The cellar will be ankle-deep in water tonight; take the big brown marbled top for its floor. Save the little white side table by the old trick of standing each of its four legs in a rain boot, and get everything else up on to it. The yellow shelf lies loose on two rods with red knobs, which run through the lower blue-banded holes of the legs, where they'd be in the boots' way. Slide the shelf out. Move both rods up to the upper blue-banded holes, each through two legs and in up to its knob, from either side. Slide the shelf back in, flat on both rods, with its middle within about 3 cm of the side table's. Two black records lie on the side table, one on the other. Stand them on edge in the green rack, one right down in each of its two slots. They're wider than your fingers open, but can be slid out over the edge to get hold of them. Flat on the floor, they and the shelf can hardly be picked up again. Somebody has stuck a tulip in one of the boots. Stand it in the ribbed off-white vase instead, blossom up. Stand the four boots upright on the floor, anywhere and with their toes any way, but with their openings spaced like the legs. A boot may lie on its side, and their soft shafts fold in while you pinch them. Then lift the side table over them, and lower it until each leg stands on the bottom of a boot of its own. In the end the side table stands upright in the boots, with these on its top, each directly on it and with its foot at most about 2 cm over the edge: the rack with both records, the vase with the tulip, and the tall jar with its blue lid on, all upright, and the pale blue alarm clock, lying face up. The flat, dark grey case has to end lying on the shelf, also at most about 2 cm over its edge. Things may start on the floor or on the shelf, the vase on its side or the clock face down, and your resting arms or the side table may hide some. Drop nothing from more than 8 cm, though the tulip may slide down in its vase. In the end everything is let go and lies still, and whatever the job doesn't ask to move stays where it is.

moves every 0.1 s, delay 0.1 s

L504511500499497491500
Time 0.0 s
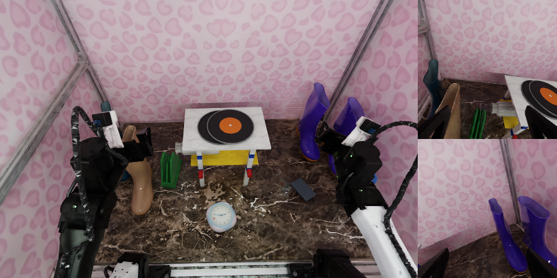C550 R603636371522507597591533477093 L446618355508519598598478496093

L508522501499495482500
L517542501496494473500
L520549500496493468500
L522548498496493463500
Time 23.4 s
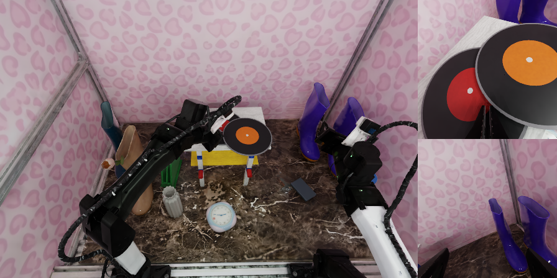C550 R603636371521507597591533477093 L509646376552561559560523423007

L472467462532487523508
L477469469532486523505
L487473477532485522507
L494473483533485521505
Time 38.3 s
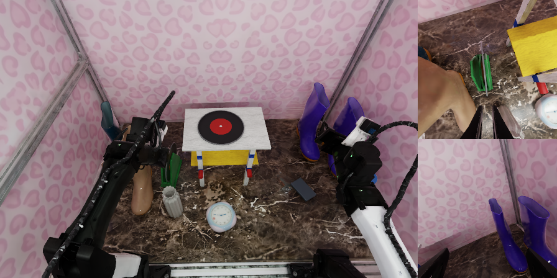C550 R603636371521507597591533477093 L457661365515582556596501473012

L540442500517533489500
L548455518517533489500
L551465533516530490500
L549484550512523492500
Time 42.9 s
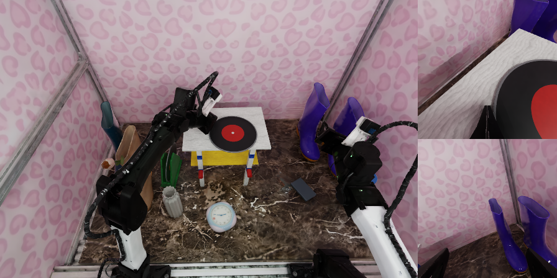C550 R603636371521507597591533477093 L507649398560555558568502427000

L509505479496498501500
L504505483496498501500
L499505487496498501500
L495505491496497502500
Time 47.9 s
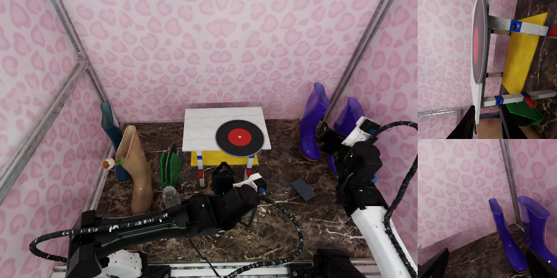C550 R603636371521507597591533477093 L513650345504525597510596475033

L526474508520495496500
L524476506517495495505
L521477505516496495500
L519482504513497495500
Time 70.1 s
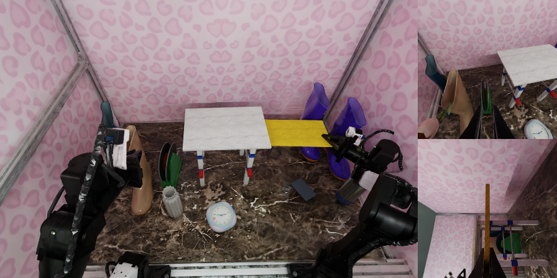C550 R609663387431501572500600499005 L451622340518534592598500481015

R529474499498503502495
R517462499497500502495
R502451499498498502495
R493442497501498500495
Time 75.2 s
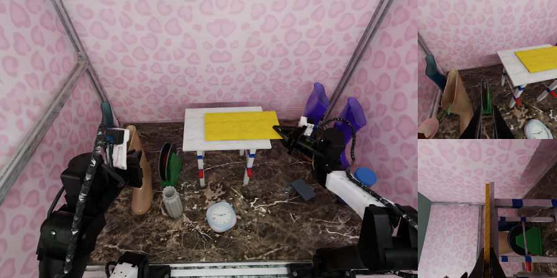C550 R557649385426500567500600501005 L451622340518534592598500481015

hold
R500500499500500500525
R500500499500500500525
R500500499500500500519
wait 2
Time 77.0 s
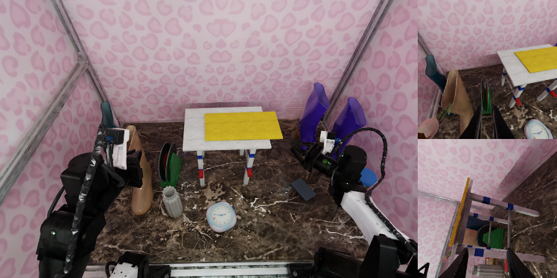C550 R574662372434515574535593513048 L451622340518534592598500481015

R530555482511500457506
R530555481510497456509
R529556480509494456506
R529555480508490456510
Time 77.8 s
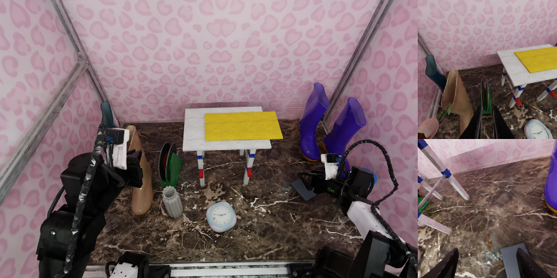C550 R594693362455547576589532532072 L451622340518534592598500481015

R527558477500478464506
R522548480498482474507
R518539483497487482500
R509522489498491491500
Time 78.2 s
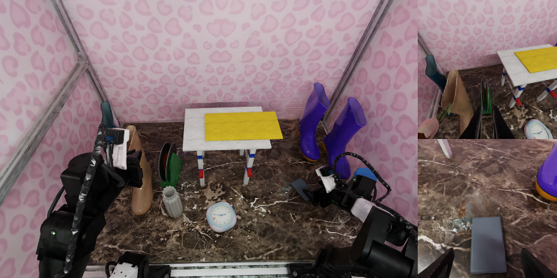C550 R603710357462562569589503546082 L451622340518534592598500481015

R503511492499494496500
R499505494499497500500
R499505494497499502500
R498505494496500504500
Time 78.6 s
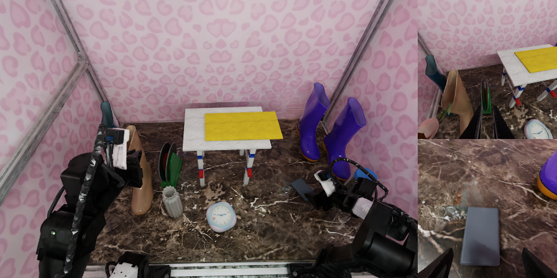C550 R605713356463564568585494552083 L451622340518534592598500481015

R498505494496500504500
R497504494496500504500
R497504495497500504500
R496504496497500504500
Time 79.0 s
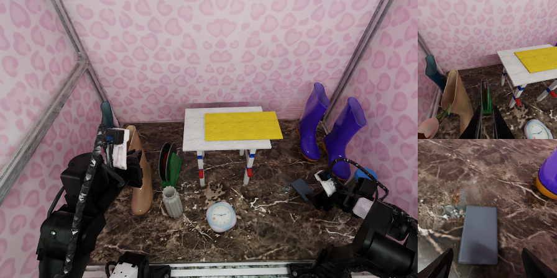C550 R606713356464564568586494551083 L451622340518534592598500481015

R496503496497500504500
R495503496497499504500
R495504495497499504500
R495504495498500503500
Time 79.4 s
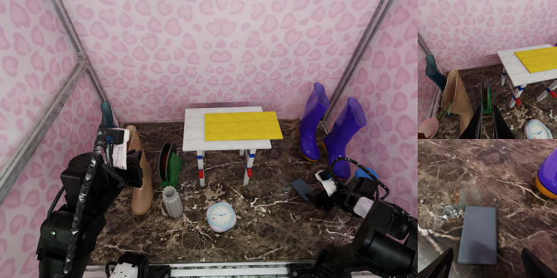C550 R606713356463564568586495551083 L451622340518534592598500481015

R495505495498500503500
R496505495498500502500
R496505495
R496505495
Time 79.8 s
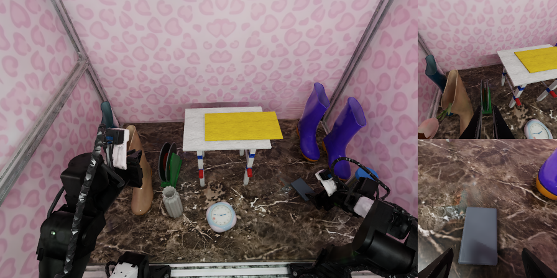C550 R606713356462563568585495552083 L451622340518534592598500481015

R497505495
R502498502
R510486514508500494500
R512485516509500493500
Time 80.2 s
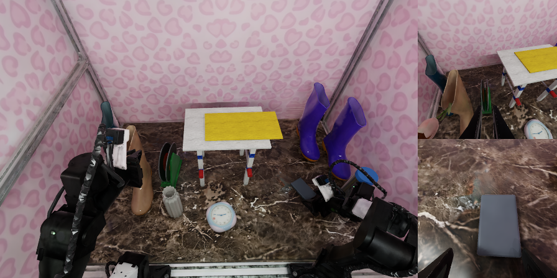C550 R602718350457567561585508552083 L451622340518534592598500481015

R511485516508500494500
R510487514507500494500
R507491509505500496500
R503496504502500498500
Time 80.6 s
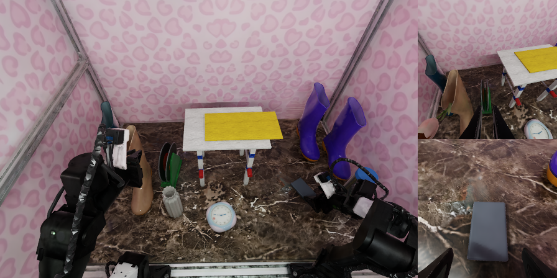C550 R604715354460565565585501552083 L451622340518534592598500481015

hold
hold
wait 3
R496506510502504499500
R493511520504507498500
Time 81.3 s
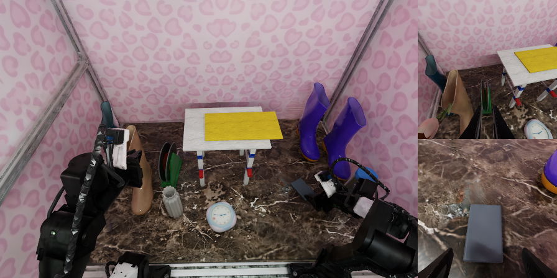C550 R605714355461564566586498551083 L451622340518534592598500481015

R488518522502506499500
R486524520500505501500
R489524515498504501500
R489523509497502502500
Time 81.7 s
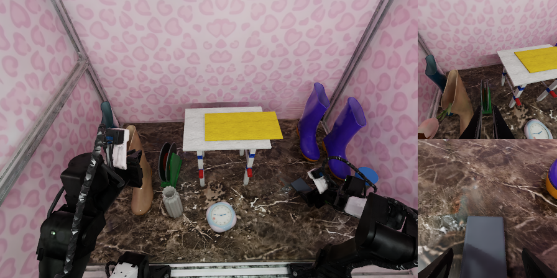C550 R600718361463563568586497550083 L451622340518534592598500481015

R493516503497502501500
R497511500498502501500
R499507498499502500460
R498508497498501500460
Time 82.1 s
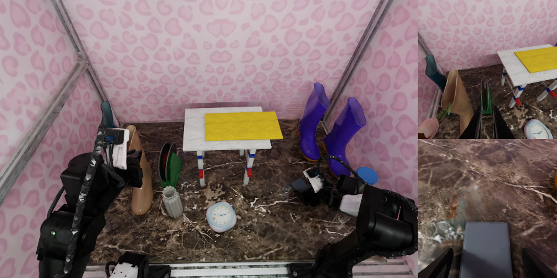C550 R599721363463563568587498550074 L451622340518534592598500481015

R498509495497501501460
R497509495497501501460
R497509494497501501460
R497509494497500500460
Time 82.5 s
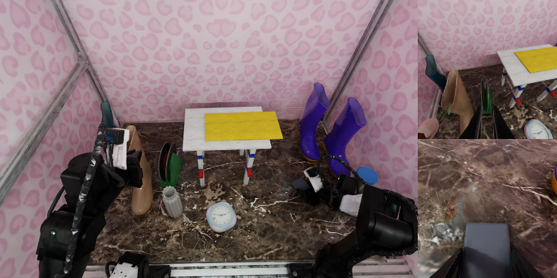C550 R599721364464563569587497549059 L451622340518534592598500481015

R497509494497500500490
R497509494496500500490
R498508493496500501490
R498509493496500501490
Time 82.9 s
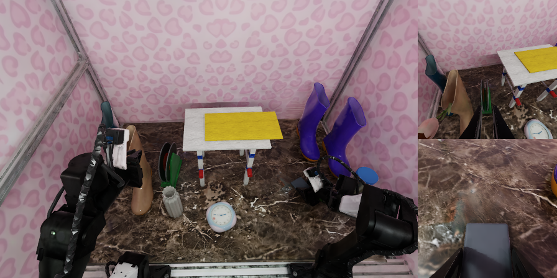C550 R599721364464562570587497549059 L451622340518534592598500481015

R498509493496500501490
R499509493495500501490
R499508492495500501490
R499508492495500500490
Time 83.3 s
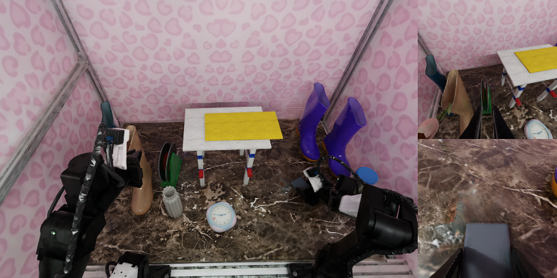C550 R598721365463561570587497549059 L451622340518534592598500481015

R499508493496500500490
R499507493496500500490
R499507494496500500490
R499507494496500500490
R499507494496501500490
R499507494496501500490
R499507494496501500490
R499507494496500500490
R499507494496500500490
R499507494496500500490
R499507494496500500490
R496497487492501502490
R493488480488502504490
R488471473487505504490
R485456472490507503490
R480443473495509502490
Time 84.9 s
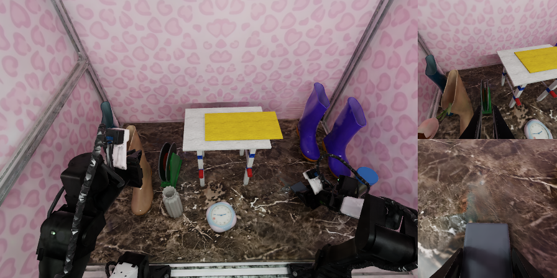C550 R596719357464569563588504547059 L451622340518534592598500481015

R478437473499510502490
R477435474501512502490
R479433475501514501490
R481429480503516500490
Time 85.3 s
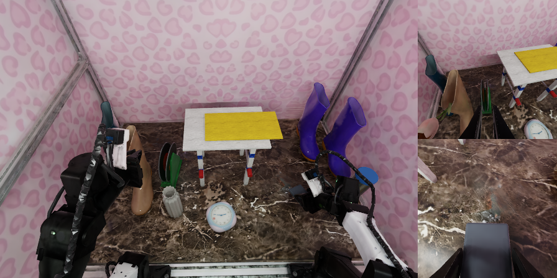C550 R588703347469572562591504542059 L451622340518534592598500481015

R484425484504517500490
R485422490506519500490
R486418495508520501490
R484415501510520502490
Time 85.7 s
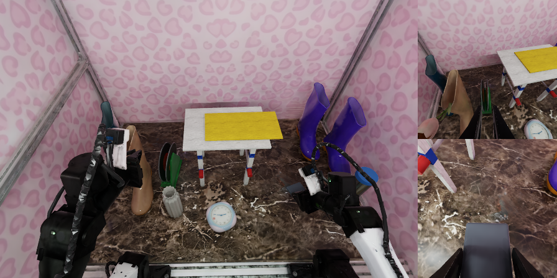C550 R578684340476573564594500535059 L451622340518534592598500481015

R485412505511521503490
R485411511511521504490
R485410515511521505490
R483412522512520507490
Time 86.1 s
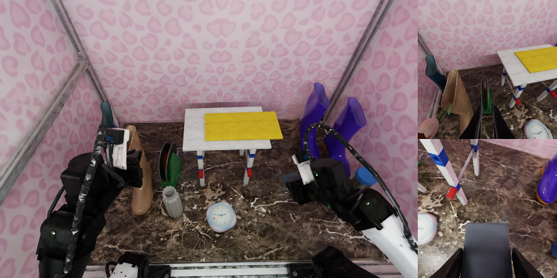C550 R568663340484573566596495528059 L451622340518534592598500481015

R480414527512519508490
R476424538512517510490
R471432546512515511490
R470447554512512511490
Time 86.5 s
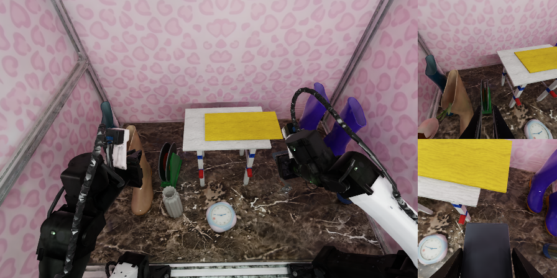C550 R558644350494572569598492517059 L451622340518534592598500481015

R468457560512510512490
R471472563512508511490
R473478566512507511490
R476480566513507512490
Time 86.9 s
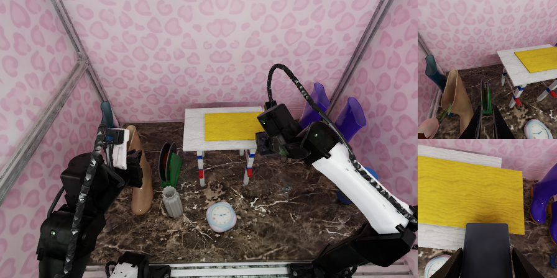C550 R547642367499572569599491510059 L451622340518534592598500481015

R476478566514506512490
R479480554512505511490
R483483544510504509490
R490482527508502508490
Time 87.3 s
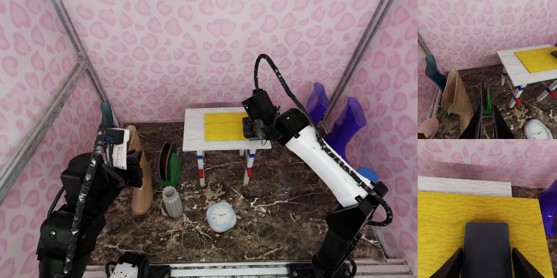C550 R539645385501569572600494504059 L451622340518534592598500481015

R496481516507501507490
R499481510507501507490
R499481509507501507490
R499481509507501507490
R500481509507501507490
R499481508506501506490
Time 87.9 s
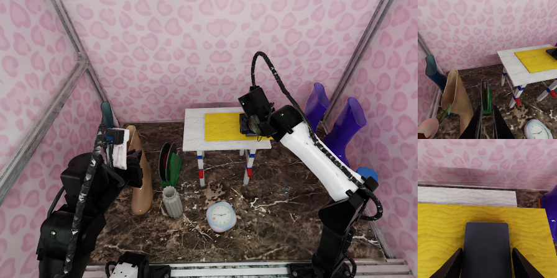C550 R538645389501568573600495503059 L451622340518534592598500481015

R498482506506500506490
R496483504506500505490
R498486502504500504490
R500489500503500502490
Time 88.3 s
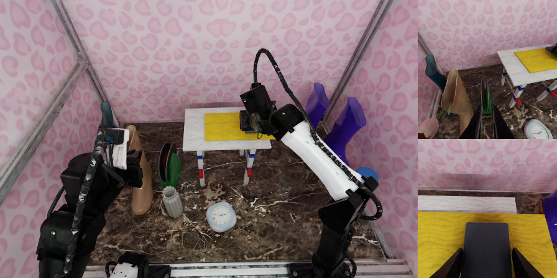C550 R538643391499566575600498502059 L451622340518534592598500481015

R501491498
R501495498
R501497498
R502497498
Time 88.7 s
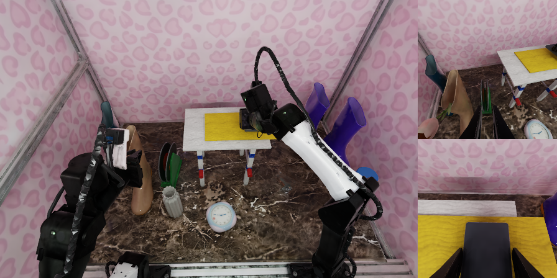C550 R537641391498565576600500502059 L451622340518534592598500481015

R502497498
R501497498
R501497498
R501497498
R502497498
R502498498
R502499499
hold
R500502500
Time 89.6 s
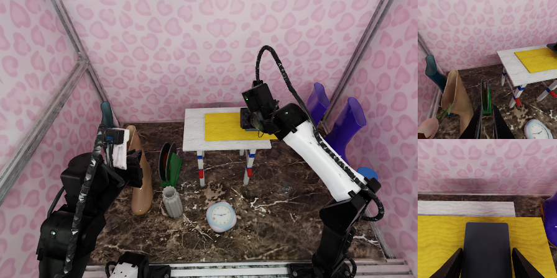C550 R538640391498564577600500502059 L451622340518534592598500481015

R500503500
R500503500
R500503500
R500503500
R500503500
R501502500
R499508502500501500490
R497513503502501501490
R496516503501500501490
R497513502
R497506503502500502490
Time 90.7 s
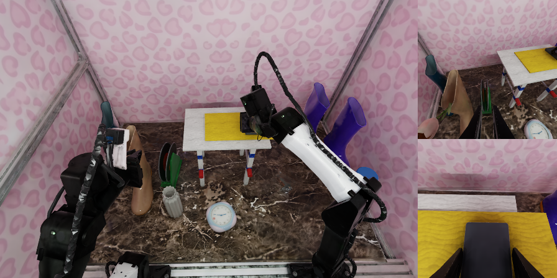C550 R538645391499565576600499502059 L451622340518534592598500481015

R498510501
R498511501
R498511501
R497512501
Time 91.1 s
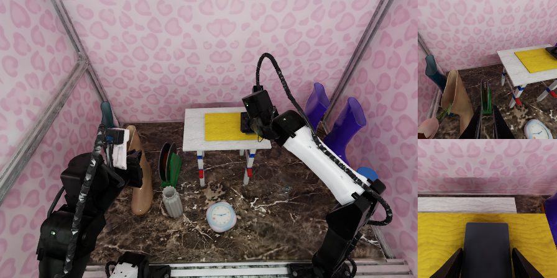C550 R538644391498562578600501502059 L451622340518534592598500481015

R497512501
R498512501
R498512501
R498512501
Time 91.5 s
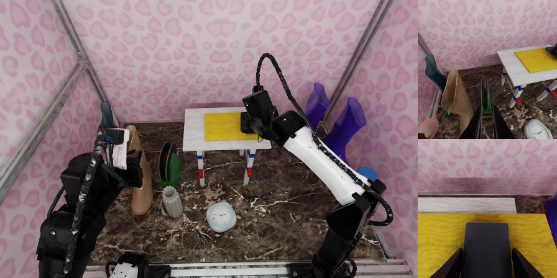C550 R538644391498562578600501502059 L451622340518534592598500481015

R497512501497500499490
R498511501497500499490
R498510500497500499490
R498510501497500499490
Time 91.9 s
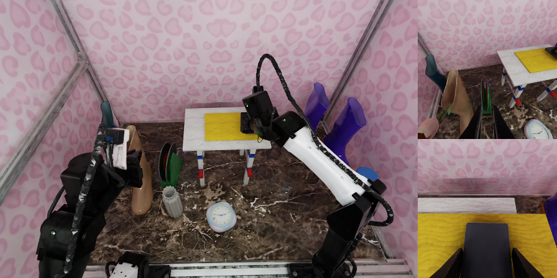C550 R538644391498562579600501501059 L451622340518534592598500481015

R498509500497500499490
R498509501497500499490
R498508500
R498507500
R499507500
R499507500
R498507499
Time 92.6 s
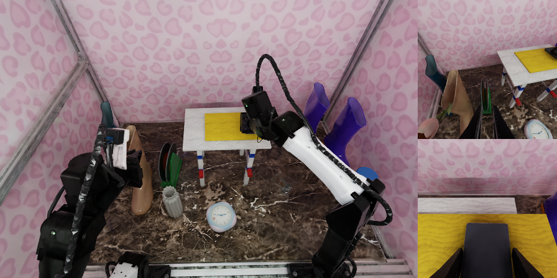C550 R538645391499562578600501501059 L451622340518534592598500481015

R498507499
R498507499
R499507499
R499507499
R499507499
R498507499
R498507499497499500515 L504505504500494497500
R499506499498499499515 L508510509501487493500
R499506499498499499514 L527522511500487490505
R502496498 L535529513499485488505
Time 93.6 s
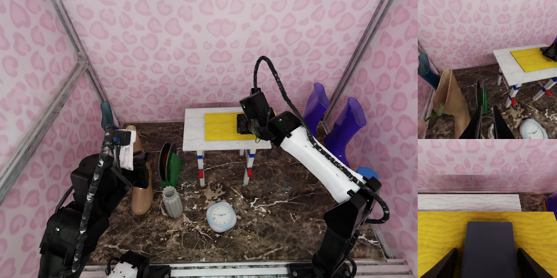C550 R537647392499564577600500501072 L457625340520535592598497480016

R504485489 L541531513499486487506
R507473480499499498500 L543532515498486486500
R516459467504497499500 L544533516498486486505
R524446457510494501500 L547533515498488486500
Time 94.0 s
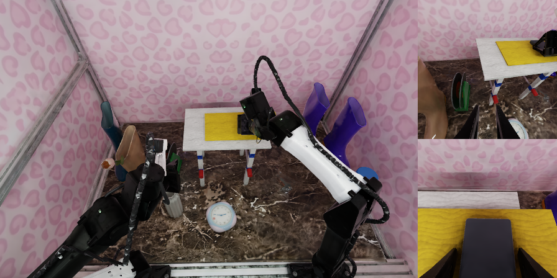C550 R538647389500566575600499501073 L475638342522539589597487481022

R535444449516492504500 L549534514498489486505
R544437445521491506500 L551534513498490486500
R548439445524491506500 L551535513498491486506
R546443449524490506500 L551533512498491486500
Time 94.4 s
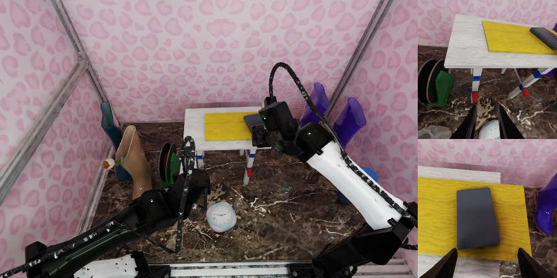C550 R548642372495565576600497509073 L494653346521544587597479487028

R545450452523490505500 L551535512497491487505
R543453452522489505500 L552537512497492488500
R540454452522489505500 L553535512497492488505
R538455452522489505500 L554530512498492487500
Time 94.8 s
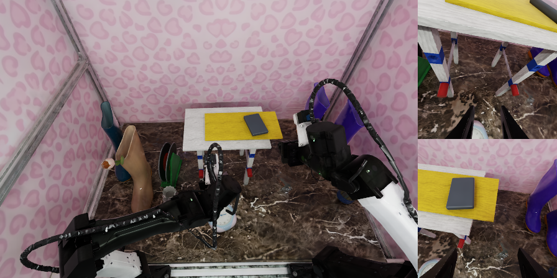C550 R564635355486555583598499518073 L512669349521548585595471493034

R535458461520493504500 L554526512498492487505
R533462469518497503500 L552528511498493489500
R519469480515498501500 L541524510499494492500
R505476489511496500500 L531520508499495496500
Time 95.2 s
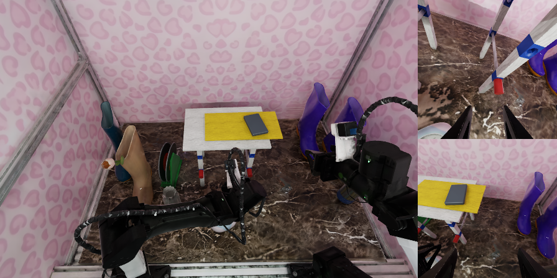C550 R578627343483542589598502518073 L530681352522551583592462499039

R497479493510495499500 L516509505500496498500
R499477494511497500500 L507501504501497499500
R501476495511499500500 L501498502502497500500
R502476495511500500500 L500499502502497501500
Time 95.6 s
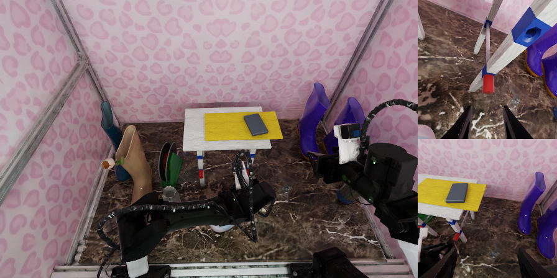C550 R578628342480543588598502521073 L536685353522551583591458501039

R503476496511500500500 L499499502502498501500
R503479497509500500500 L499500502501498502500
R503484499507501500500 L499500502501498502500
R502489500504501500500 L499502501
